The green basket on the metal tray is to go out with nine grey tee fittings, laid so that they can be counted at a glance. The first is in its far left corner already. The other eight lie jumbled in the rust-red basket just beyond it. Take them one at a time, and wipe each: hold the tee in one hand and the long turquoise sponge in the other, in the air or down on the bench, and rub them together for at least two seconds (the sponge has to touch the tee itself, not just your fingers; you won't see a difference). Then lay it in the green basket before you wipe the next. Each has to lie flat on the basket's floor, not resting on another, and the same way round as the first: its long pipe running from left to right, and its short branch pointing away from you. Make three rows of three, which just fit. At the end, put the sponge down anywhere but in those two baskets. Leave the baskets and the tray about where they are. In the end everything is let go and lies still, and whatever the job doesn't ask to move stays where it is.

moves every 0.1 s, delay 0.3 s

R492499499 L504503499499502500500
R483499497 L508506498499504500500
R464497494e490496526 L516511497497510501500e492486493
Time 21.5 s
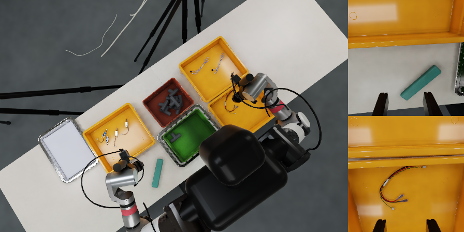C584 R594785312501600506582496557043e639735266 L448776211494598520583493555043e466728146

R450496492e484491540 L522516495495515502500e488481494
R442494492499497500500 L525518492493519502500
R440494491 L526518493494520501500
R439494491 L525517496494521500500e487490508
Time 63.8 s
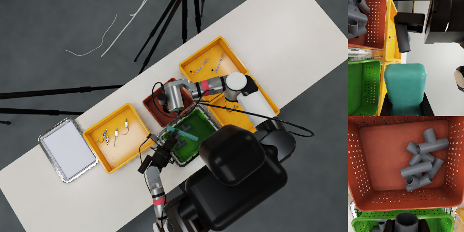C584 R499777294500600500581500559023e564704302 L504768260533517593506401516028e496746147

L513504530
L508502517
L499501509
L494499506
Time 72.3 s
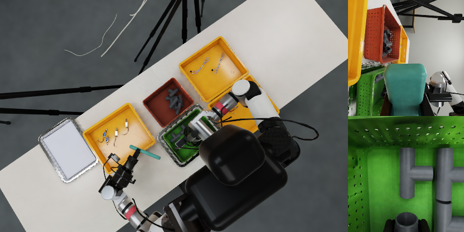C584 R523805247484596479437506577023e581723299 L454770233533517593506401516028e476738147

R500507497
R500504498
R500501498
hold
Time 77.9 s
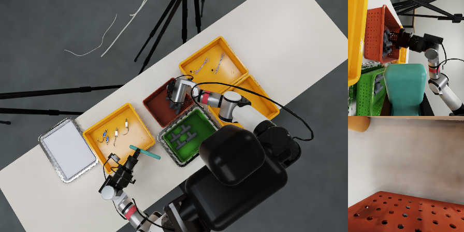C584 R503813324492597522567522429036e565729285 L454770233533517593506401516028e476738147

R499500499500500500479
R500501499500500500479
R500500500500500500479
hold
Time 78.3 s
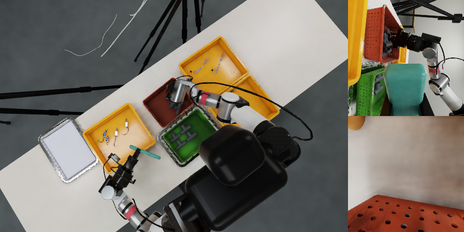C584 R502815324492597523566522429023e563728284 L454770233533517593506401516028e476738147

R500494500
R500488500
R501474498 L506500506
R502463494499501500490 L512499511
R498455480495502499490 L527497523
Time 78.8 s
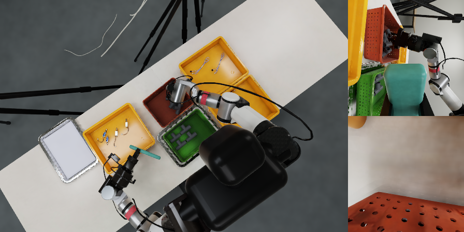C584 R502813324492597523567522429023e563728285 L454770233533517593506401516028e477738147

R497453466491504498490 L538496533
R493454457489505498490 L545495538
R493457454489505497490 L545494539
R492464457490504498490 L544494538
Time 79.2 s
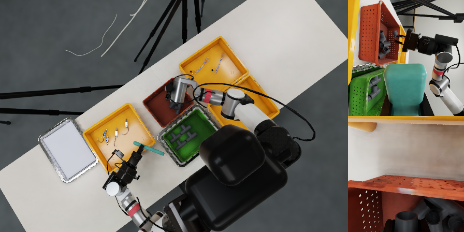C584 R502798317494598518565517426023e568728289 L461769241532517593506402516028e480740147

R493469463492503499490e491488504 L543493538
R497480476496502499490e495487508 L532494528
R499487488499500499490 L521495518e510508509
R501495495 L508498509e507505506
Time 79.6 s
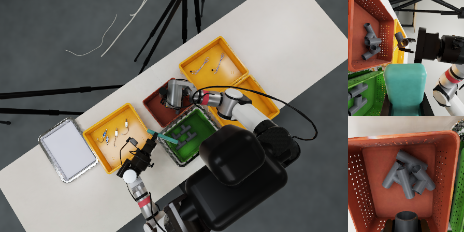C584 R500781299499600503559503419023e564726288 L479767256532518593506402517028e486744149

R500498498 L503498504
hold
hold
L506504517
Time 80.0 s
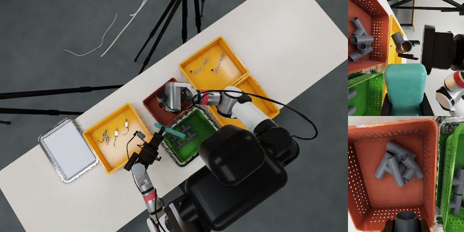C584 R499777294500600500558500419023e563723290 L486766263533517593506401516028e488747153

L512508534
L516507542
L516506543
L511503530
L507501518
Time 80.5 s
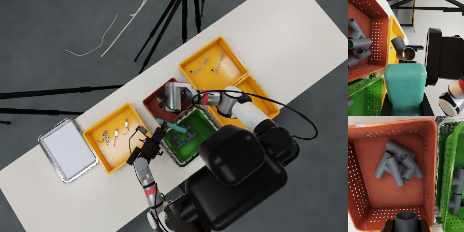C584 R499777294500600500558500419023e563723290 L489769272533517593506401516028e488749159

L498501510
L493499507
R499500498 L485498508
R499500497 L479498509
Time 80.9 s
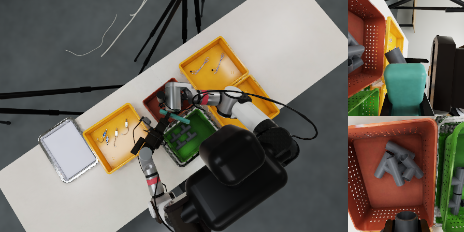C584 R499777294500600500558500419023e563723290 L493771282533517593506401516028e488751169

R499500497 L481498508
R499500497 L486499506
R499500497 L497500502
R499500497 L505500499
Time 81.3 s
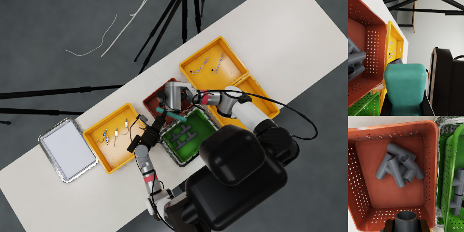C584 R499777295500600501558501418023e563723290 L488771285533517593506401516028e485751172

R499500497 L514500495
R499500498 L521500493
L520499495
L516498497
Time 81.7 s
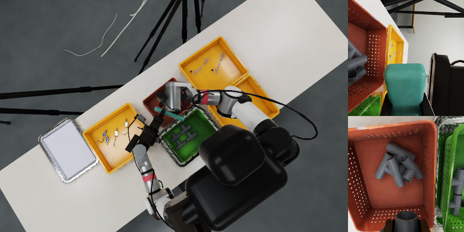C584 R500777295500600500558500418023e563723290 L487771285532517593506401516028e485750173

L506498500
L498498503
R498500499 L488498506
R499500498 L481498509
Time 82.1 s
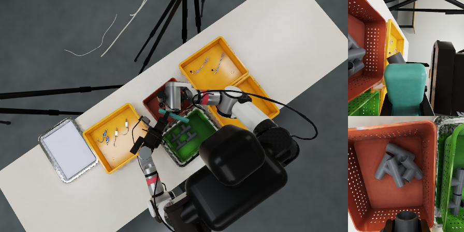C584 R500777295500600500558500419023e563723290 L492771283532517593506401516028e487751170

R499500498 L481498508
R499501498 L486499506
R500501497 L496499502
R500501497 L505500499
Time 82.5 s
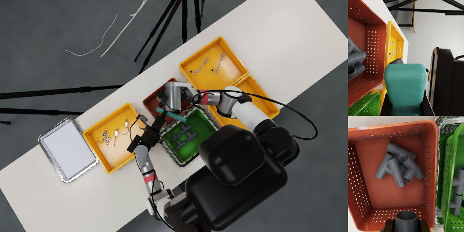C584 R499777295500600501558501418023e563723290 L488771285533517593506401516028e485751172

R500501498 L514500496
L522499494
L521499495
L516498496
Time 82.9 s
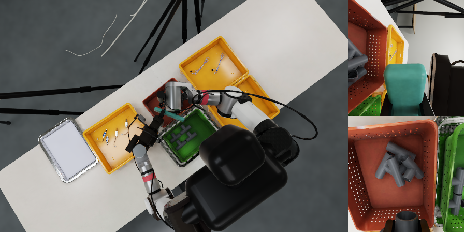C584 R499777295500600500558500419023e563723290 L486771285532517593506401516028e485750173

L506498500
L497497503
L487498506
R499500498 L480498509e494499513
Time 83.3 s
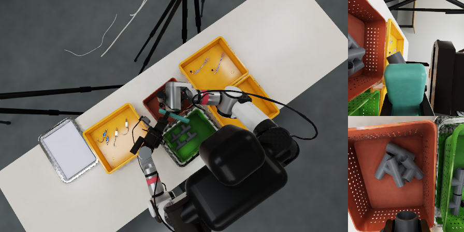C584 R500777295500600500558500419023e563723290 L492771283532517593506401516028e488751170

R499500498 L482498508
L487499506
L493499504
L496499503
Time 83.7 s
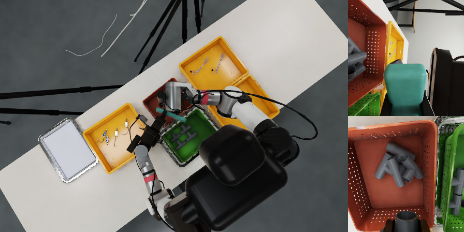C584 R499777295500600500558500419023e563723290 L487771284533517593506401516028e486751173

L498498502
L498498502
L498498502
L498498502
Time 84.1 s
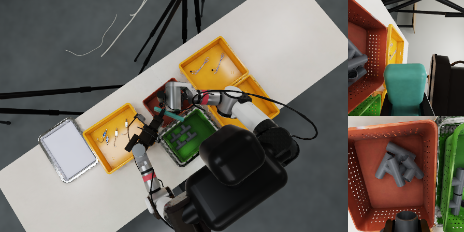C584 R499777295500600500558500419023e564723290 L485771285533517593506401516028e485750174

L499498501
L499498501
R507503495501499499490 L496497493
R515507493503499499490 L493496485
R534515489509500497490 L485493466
R549521488514501495490e534512509 L479492450
R556524482516499493490e533509509 L471496444
R558524484518498493490 L468498444
R555523483517499493490 L463501445
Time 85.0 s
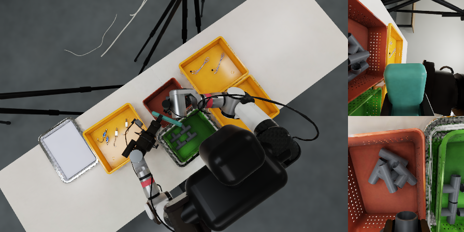C584 R508780289501600508558506419023e569727290 L481768275533516593505401515028e484749167

R554522483515499494490e507489513 L461504446
R539515491511498496490 L461505449
R525510496506498497490 L462505452
R511504501504500499490e497492506 L471504466
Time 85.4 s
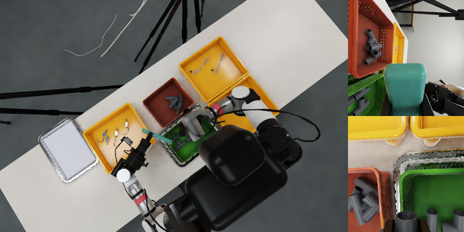C584 R530790281510595531560519422023e579730293 L468768252534516593506401515028e482744153

R504501504e493487508 L481503478
R499499505 L492501490
R501500504 L497499497
R501500504 L500499500
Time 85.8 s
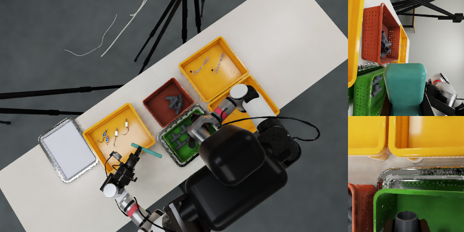C584 R539793278512592538562523425023e579727295 L456770235533517593506401516028e478740148

R501500504
R501500504
R501500504
R501500503
R500500502
hold
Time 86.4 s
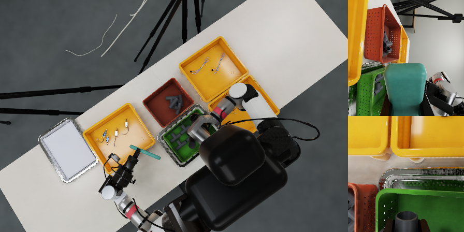C584 R539793278512591539562524425023e578725296 L454770234533517593506401516028e478739148

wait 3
R500511502500501500506
R500521502
R501528501
R500532500e494502496
R501533499e493503495
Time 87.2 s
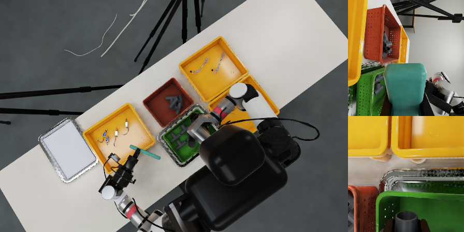C584 R539796279512591539561524425023e578726296 L454770234533517593506401516028e478739148

R500531500
R501523498
R502515496
R500508497
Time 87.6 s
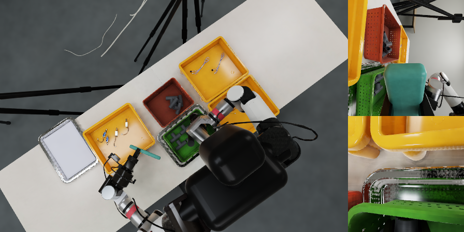C584 R539809280512591539561524425023e577728294 L454770234533517593506401516028e478739148

R500505497
R500503497
R500502497
R500502498e497497501
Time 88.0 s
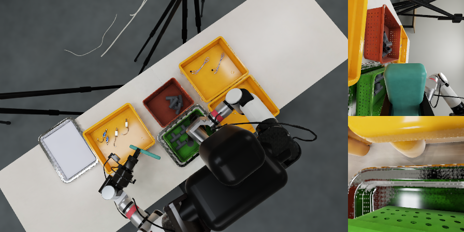C584 R539814280513591539561524425023e577730292 L454770234533517593506401516028e478739148

R500501498e497497501
R500501498
R500501498
R500501498
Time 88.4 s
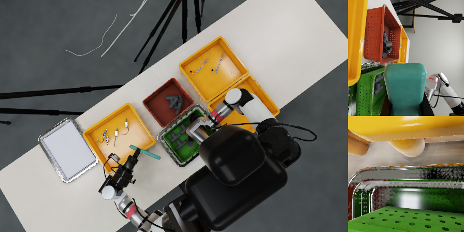C584 R539814279513591539561524425023e576730292 L454770234533517593506401516028e478739148

R500501498
R500501498
R500500498
R500500498
hold
hold
R500500499500499500514
R500500499500499500507
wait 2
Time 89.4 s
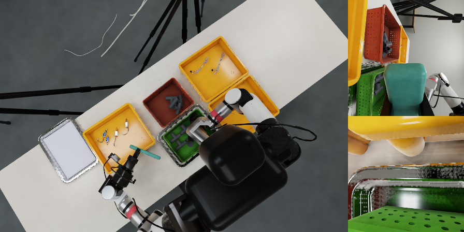C584 R539815279512591539561524425025e576730292 L454770234533517593506401516028e478739148

hold
hold
hold
R500491501
